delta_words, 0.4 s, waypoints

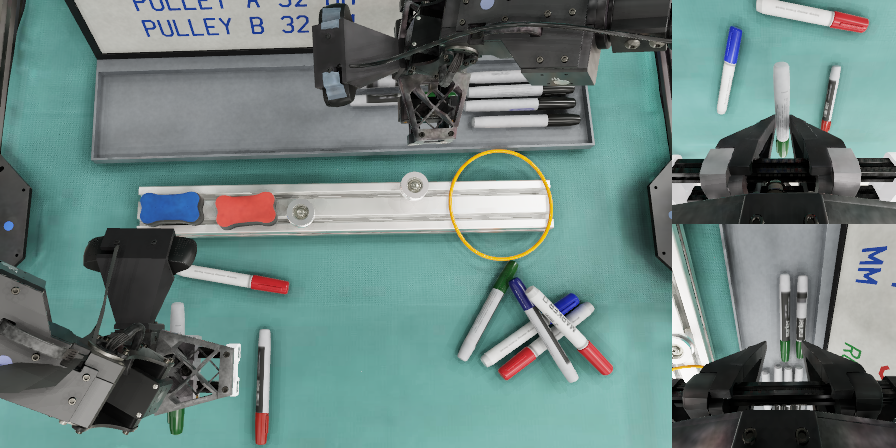R 87 598 281, -6 98 20, -6 -20 98, 39. L -168 585 -32, -1 100 1, 100 1 -1, 13. Camera 681, -1 98 20, 100 1 0

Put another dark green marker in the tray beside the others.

R right 19 up 11 near 50 tipnear 3 ccw 11 tipright 1 open 7 L right 17 up 6 away 20 ccw 24 tipright 1 close 13
